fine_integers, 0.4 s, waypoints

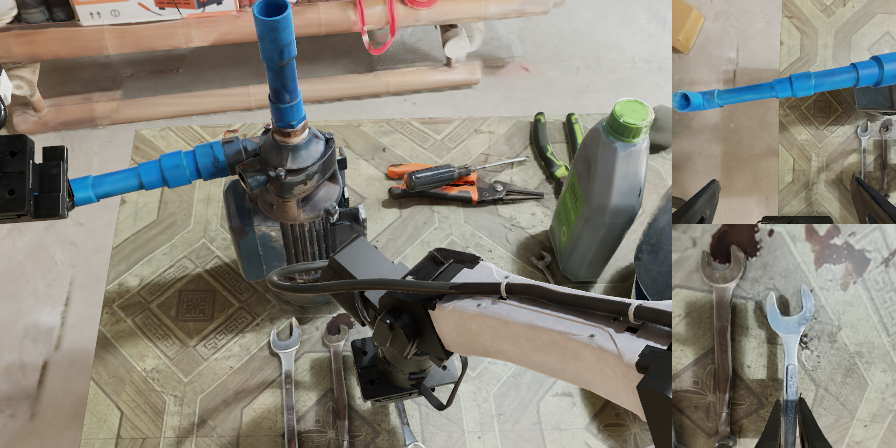R 188 -81 47, 16 1 -99, 15 -99 1, 11. L 274 274 296, 43 -2 -90, 1 -100 3, 92. Camera -135 6 774, 61 -4 -79, -6 -100 0
18845,-8145,4714,-31218,-2393,-2457,1087,27350,27399,29608,30402,310,6933,9180

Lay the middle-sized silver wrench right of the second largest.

18192,-8806,1746,-31632,-282,-2584,0,27357,27400,29630,30402,303,6949,9180
